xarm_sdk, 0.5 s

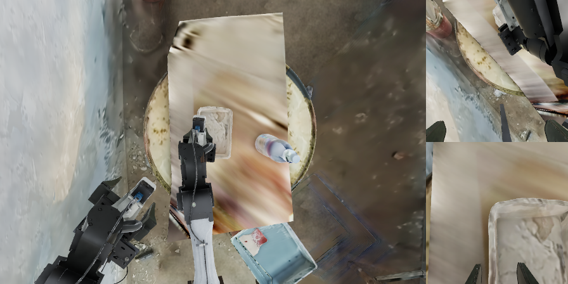R 476 229 976, 59 33 -74, 58 -81 10, 35. L 275 263 1183, 50 0 -86, -1 -100 0, 92. Camera 476 296 1850, 0 -13 -99, 65 -76 10
right.set_servo_cartesian([476.4, 228.8, 975.6, 172.0, -41.7, 41.2])
right.set_gripper_position(318)
left.set_servo_cartesian([275.1, 263.4, 1183.3, -179.8, -30.2, -0.8])
left.set_gripper_position(850)

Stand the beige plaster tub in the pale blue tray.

right.set_servo_cartesian([473.5, 228.5, 954.0, 171.7, -40.1, 41.3])
right.set_gripper_position(224)
left.set_servo_cartesian([275.2, 263.4, 1183.4, -179.8, -30.2, -0.8])
